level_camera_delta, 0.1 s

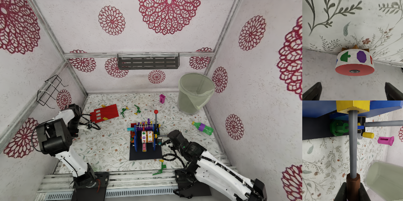R 137 737 333, -16 69 70, -2 -71 70, 17. L -572 809 388, -48 86 -16, 32 0 -95, 91. Camera 884, 0 76 65, 100 0 0

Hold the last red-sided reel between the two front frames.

R498501499498499500498 L491522495499500500501
